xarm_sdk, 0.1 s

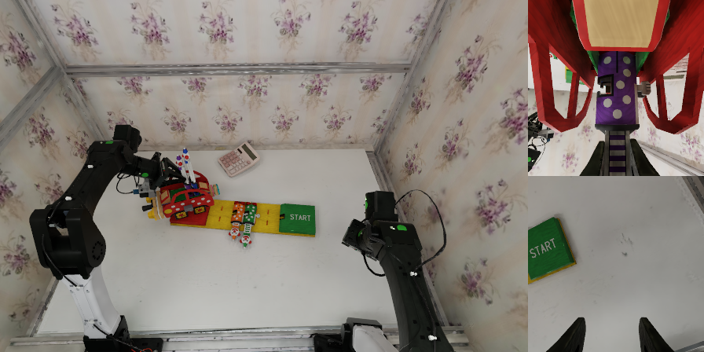R 237 -332 162, 42 -5 -91, -47 -87 -16, 50. L 441 184 204, 25 -73 -64, 95 32 1, 22. Camera -126 -59 878, 65 -2 -76, -2 -100 1
right.set_servo_cartesian([237.3, -332.4, 162.0, -169.8, -22.7, -32.3])
right.set_gripper_position(449)
left.set_servo_cartesian([441.4, 183.8, 204.0, 179.4, 50.1, 108.0])
left.set_gripper_position(198)

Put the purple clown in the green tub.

right.set_servo_cartesian([237.3, -332.5, 162.0, -169.8, -22.7, -32.3])
right.set_gripper_position(450)
left.set_servo_cartesian([443.2, 183.9, 200.8, 179.3, 49.7, 107.9])
left.set_gripper_position(0)
